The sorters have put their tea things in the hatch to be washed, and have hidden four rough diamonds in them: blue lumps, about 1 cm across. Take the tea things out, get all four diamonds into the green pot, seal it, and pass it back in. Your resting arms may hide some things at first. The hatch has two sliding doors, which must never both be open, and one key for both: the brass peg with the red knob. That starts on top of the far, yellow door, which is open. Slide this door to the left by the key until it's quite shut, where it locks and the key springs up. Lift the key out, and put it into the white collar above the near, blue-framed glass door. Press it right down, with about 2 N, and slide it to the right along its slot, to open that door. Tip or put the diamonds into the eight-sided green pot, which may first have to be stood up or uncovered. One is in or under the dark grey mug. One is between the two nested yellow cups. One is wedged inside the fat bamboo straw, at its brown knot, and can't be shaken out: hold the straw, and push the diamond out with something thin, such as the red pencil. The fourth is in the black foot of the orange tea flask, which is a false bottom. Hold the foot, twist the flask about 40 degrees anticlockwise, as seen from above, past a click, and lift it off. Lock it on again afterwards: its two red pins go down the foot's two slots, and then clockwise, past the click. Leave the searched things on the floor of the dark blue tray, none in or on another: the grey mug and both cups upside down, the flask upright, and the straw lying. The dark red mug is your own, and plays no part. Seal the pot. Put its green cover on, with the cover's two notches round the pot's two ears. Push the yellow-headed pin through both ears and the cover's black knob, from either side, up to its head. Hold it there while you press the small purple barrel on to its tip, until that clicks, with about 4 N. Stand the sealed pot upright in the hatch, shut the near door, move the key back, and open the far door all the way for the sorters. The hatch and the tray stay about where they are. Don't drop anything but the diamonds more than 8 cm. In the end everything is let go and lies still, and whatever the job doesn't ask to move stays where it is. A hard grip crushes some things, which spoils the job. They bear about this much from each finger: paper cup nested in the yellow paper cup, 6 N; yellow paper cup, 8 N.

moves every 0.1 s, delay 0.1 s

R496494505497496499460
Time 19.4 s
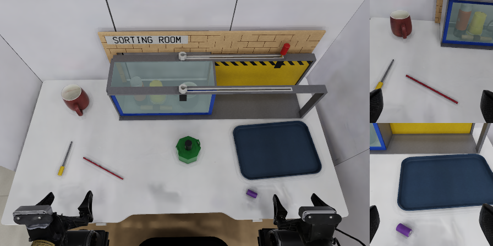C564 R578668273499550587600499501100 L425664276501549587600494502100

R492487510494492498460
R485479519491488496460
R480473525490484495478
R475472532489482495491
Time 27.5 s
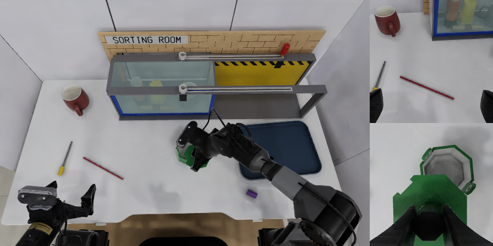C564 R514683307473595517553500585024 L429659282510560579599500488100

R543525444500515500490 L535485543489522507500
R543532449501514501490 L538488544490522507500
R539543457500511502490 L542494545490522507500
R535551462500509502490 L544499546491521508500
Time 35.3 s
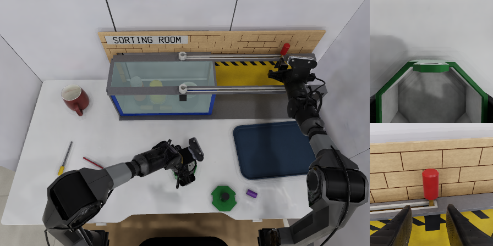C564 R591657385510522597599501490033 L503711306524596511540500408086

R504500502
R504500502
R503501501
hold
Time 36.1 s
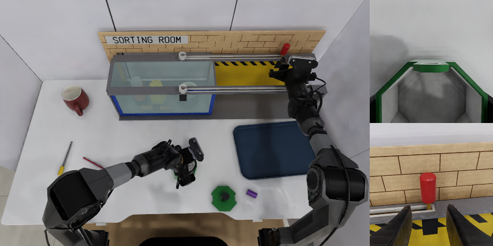C564 R592656386510520597599500489033 L503711306524596511540500408086

R501501510 L500499500500500500514
R501500519 L500499500500500500514
R502500531 L499500500500499500510
R502501536
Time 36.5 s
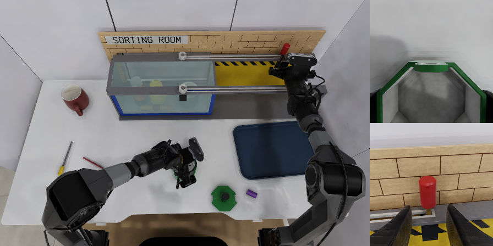C564 R593656388510519598599500489033 L503710306525596511540501408098

R501503535 L497493499
R501505531 L495484498
R500504519 L492468496
R499502508 L490456495
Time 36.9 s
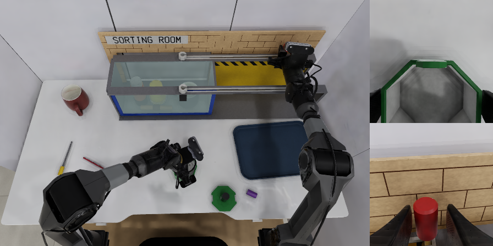C564 R594657401510519598599500489033 L502707305525596512541500409098

R486500502499497501500 L481448501504494495500
R473498501500495501500 L471446506509487488500
R456498500500492501500 L460455508513481482500
R441498499499490500500 L453465509516478479500
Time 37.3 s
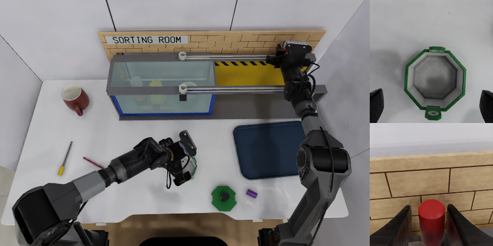C564 R593658402509520598600501490033 L499692305531594517544502410098

R431498498499488500500 L452472505517478476500
R424498496500486500500 L452475503518478475500
R423498494500486500500 L458480500516481477500
R424498493500486500500 L464485499514484480500
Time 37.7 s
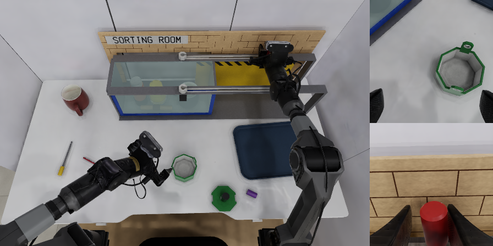C564 R576658403500520598600501500033 L483681306546578542565503424098

R425498493500486500500 L479491500509490488500
R427497494500487500500 L490495502505495494500
R426497494500487500500 L497498503501497498500
R426497494500487500500 L498500503
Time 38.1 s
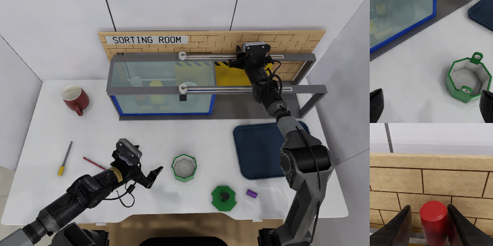C564 R553658402485520597599500515033 L474677305551564557575499434098

R427497494499487500500 L498501502
R427497493499487500500 L498501502
R427497493499487500500
R427497492500487500500
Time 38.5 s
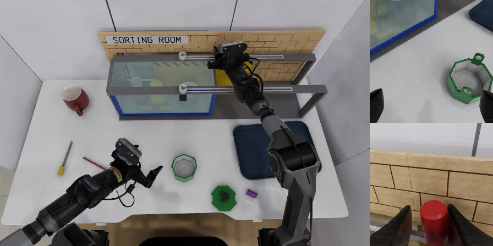C564 R535658402474520595596500526033 L474677305551564558575499434098

R426497492500488500500
R426497491500488500500
R430497489500489500500
R434497487499489500500
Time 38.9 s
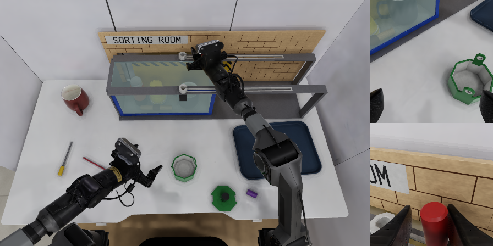C564 R512658402462520590592500539033 L474677306551564558576499435098

R447497487499491499500
R457497486499492499500
R470498487499495500500
R475497487500495501500
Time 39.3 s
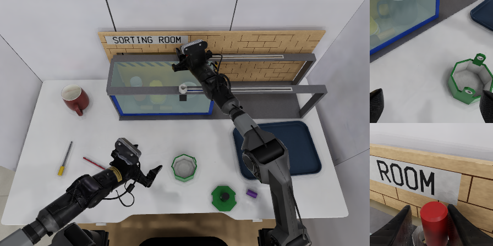C564 R500658401457520588590499544033 L474677306551564558576499435098

R478497488499496501500
R478497488499496500500
R478497488499496501500
R480498488499496501500
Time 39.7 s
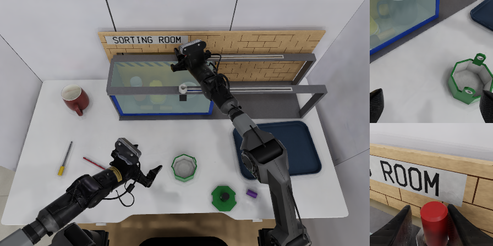C564 R499658401456520588589499545033 L474677306551564558576499435098

R485497490500497501500
R490497493500498500500
R500496498500500500500
R508496503500501500500
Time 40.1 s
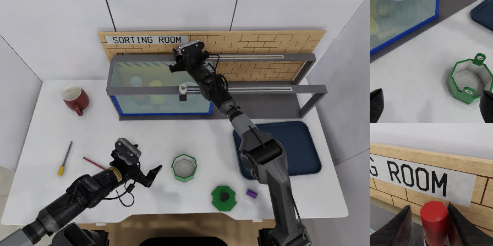C564 R498658400455520587589500546033 L474677306551564558576499435098

R511491504500502500500
R514486505
R513483504
R513480504
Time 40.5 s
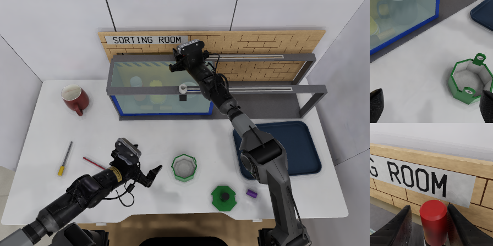C564 R498657400455521587589500546033 L474677306551564558576499435098

R514484504
R514488505
R513490505
R513490505
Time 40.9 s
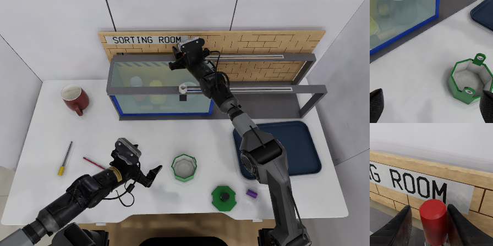C564 R498655400455521587589500546033 L474677306551564558576499435098

R513491505
R513492505
R511493504
R509494503
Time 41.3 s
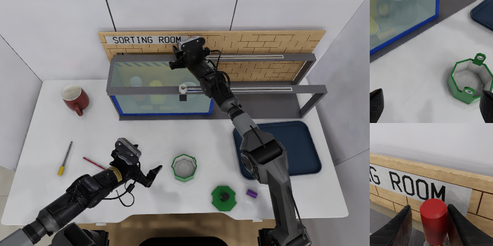C564 R498654400455521587589500546033 L474677306551564558576499435098

R506497502
R503500501
hold
hold
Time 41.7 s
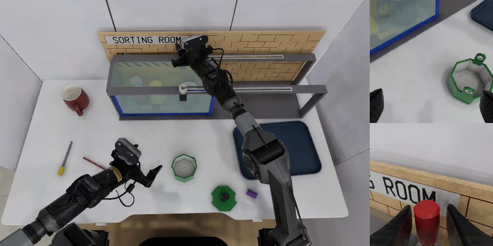C564 R500652401456520588589500545033 L474677306551564558576499435098

hold
R500500499499500500480
R500499497499500500480
R500500498499500500489
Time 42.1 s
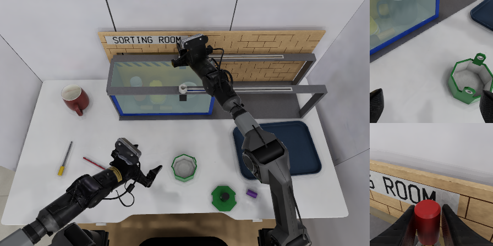C564 R500652401456520588589500545024 L474677306551564558576499435098

R500500498500500500492
R499492498500500500492
R499485499500500500492
R500476498
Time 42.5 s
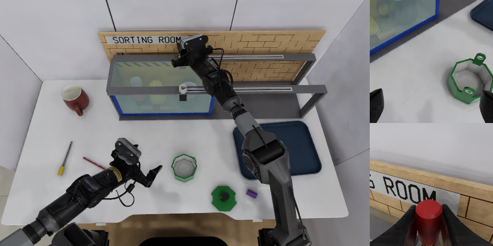C564 R500652401456521587589500545022 L474677306551564558576499435098

R500469498
R499473495
R497479492
R494490482499498499490
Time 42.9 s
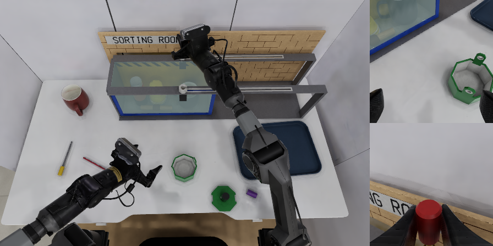C564 R501642400456519588589500545022 L474677306551564558576499435098

R492491471499497500490
R490492460500495500490
R490494456501495501490
R493498453502495501490
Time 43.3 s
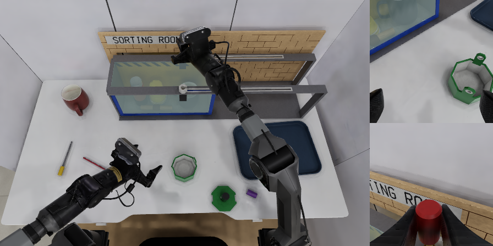C564 R500640393455522586589500546021 L474677306551564558576499435098

R496501451502495501490
R499505449501495501490
R502507447501495501490
R502512456502496501490
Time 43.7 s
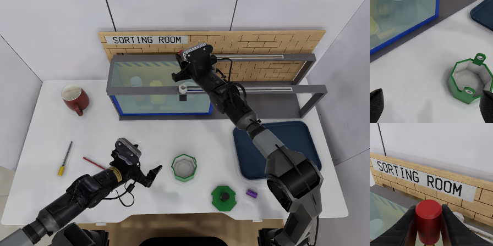C564 R500640375450522584586500551021 L474677306551564558576499435098

R502517466502497501490
R500517481
R499516490
R497509496
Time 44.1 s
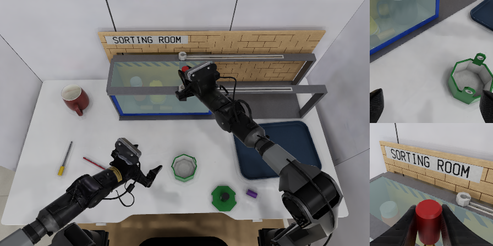C564 R502645365448522582584500554021 L474677306551564558576499435098

R497503497
R496500498
R496501498
R496501498
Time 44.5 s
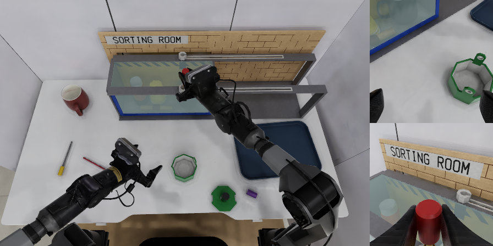C564 R502646364448521582584500554021 L474677306551564558576499435098

R496501498
R497502498
R498502499
R499502499
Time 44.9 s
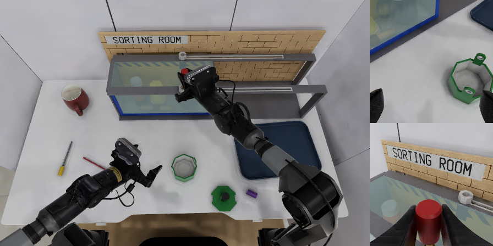C564 R501646364447520582584500554021 L474677306551564558576499435098

hold
hold
hold
hold
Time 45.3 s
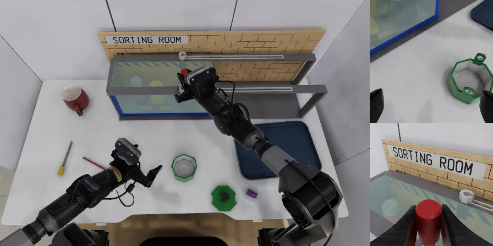C564 R501646364447520582584500554021 L474677306551564558576499435098

hold
R500503501
R500505501
R499509501
R499512502
R499519502498500499490
R498525503496500498490
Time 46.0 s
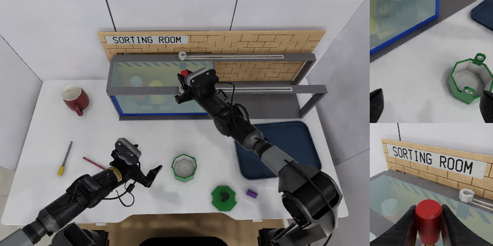C564 R501648364447519582584500554021 L474677306551564558576499435098

R498530502495500497490
R499537502493500496490
R500541502492500495490
R501539502492500495490
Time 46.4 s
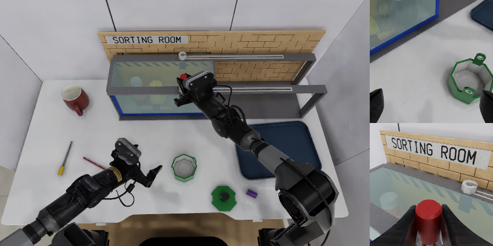C564 R500653364447522582584500554021 L474677306551564558576499435098

R501539502492500495490
R501541501491500494490
R501536501492500495490
R502530500493500496490
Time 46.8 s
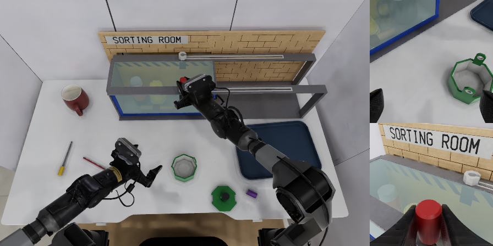C564 R500657364447524581584500554021 L474677306551564558576499435098

R502528500493500496490
R502528500493500496490
R502528500493500495490
R502528500493500495490
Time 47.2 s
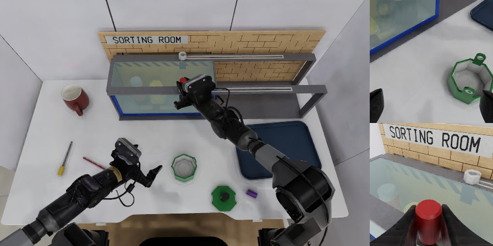C564 R500658364447524581584500555021 L474677306551564558576499435098

R502527500493500496490
R501525500494500496490
R501525499494500496490
R505525501494501496490
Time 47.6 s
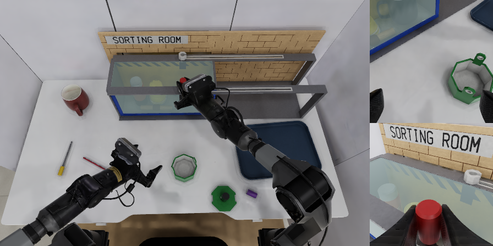C564 R500658364447524581584500555021 L474677306551564558576499435098

R508524503495502496490
R512523503495503496490
R518523503495503496490
R521521503495504497490
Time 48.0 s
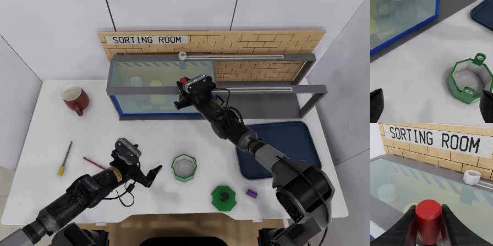C564 R500658364447523581584500555021 L474677306551564558576499435098

R525519504495505497490
R525514504496505497490
R523509504498504498490
R521504503500504499490
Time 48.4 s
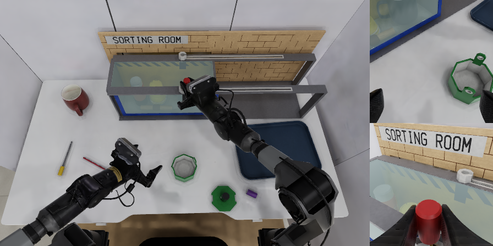C564 R503658364448522583585501553021 L474677306551564558576499435098

R519501503500504500490
R517498503501503500490
R516494502502503500490
R514494503502503500490
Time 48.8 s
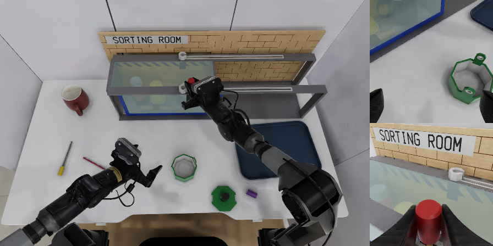C564 R506658364450521584586501551021 L474677306551564558576499435098

R511495503
R508495502
R508495503
R508495503
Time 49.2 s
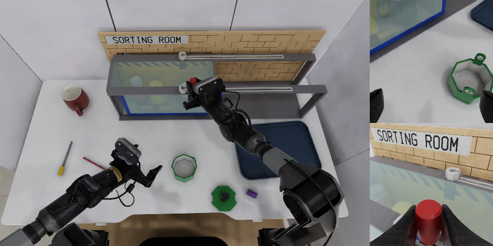C564 R508658364451521584586501550021 L474677306551564558576499435098

R508495503
R507495502
R506495502
R504495502
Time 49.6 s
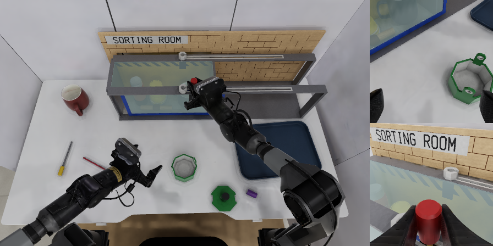C564 R509658364451521585587500550021 L474677306551564558576499435098

R503496502
R502496502
R501496502
R501496502
R501496502
R501496502
R513497503501502500514
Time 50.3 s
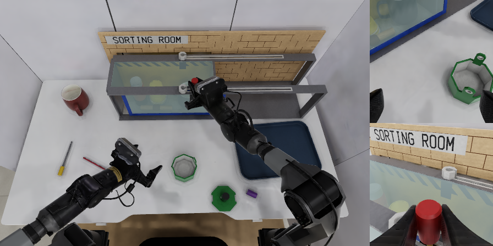C564 R509658364452521585587500549021 L474677306551564558576499435098

R525497505501505501512
R542498505501508501507
R552499504500510501500
R560499503500512502500
